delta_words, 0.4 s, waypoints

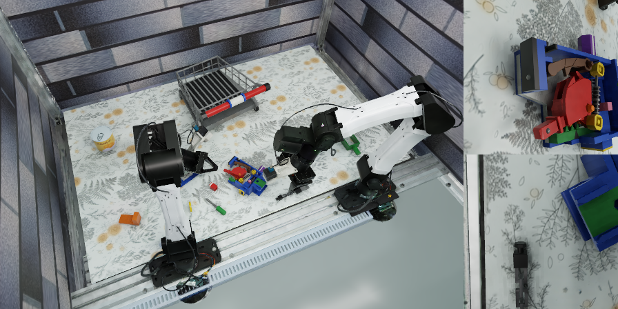R 166 874 539, -27 96 -5, -41 -7 91, 65. L -58 905 609, 80 59 11, 55 -66 -51, 0. Camera 955, 0 81 59, 100 0 0

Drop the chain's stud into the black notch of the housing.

R right 6 down 15 near 9 tipnear 3 ccw 2 tipright 2 open 1 L up 1 away 1 tipaway 0
